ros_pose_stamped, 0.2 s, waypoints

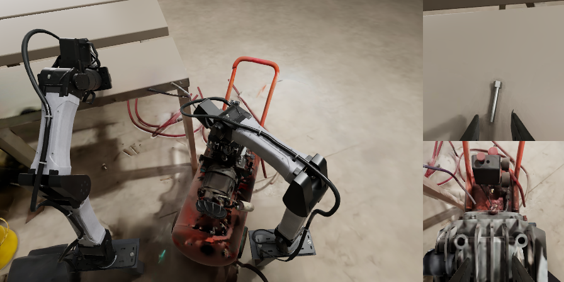R 331 -134 673, 50 -20 -84, -36 -93 1, 40. L 476 284 831, 76 10 -64, 14 -99 1, 30. Camera -150 -43 1363, 56 -4 -83, -6 -100 0
right_pose: {position: {x: 0.3305, y: -0.1341, z: 0.6731}, orientation: {x: 0.944, y: -0.177, z: 0.274, w: 0.055}}
right_gripper: {position: 0.0402}
left_pose: {position: {x: 0.4760, y: 0.2842, z: 0.8315}, orientation: {x: -0.903, y: -0.063, z: -0.424, w: 0.026}}
left_gripper: {position: 0.0302}

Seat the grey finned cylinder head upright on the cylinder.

right_pose: {position: {x: 0.3281, y: -0.1395, z: 0.6724}, orientation: {x: 0.945, y: -0.174, z: 0.268, w: 0.064}}
right_gripper: {position: 0.0000}
left_pose: {position: {x: 0.4758, y: 0.2836, z: 0.8317}, orientation: {x: -0.903, y: -0.061, z: -0.426, w: 0.020}}
left_gripper: {position: 0.0297}
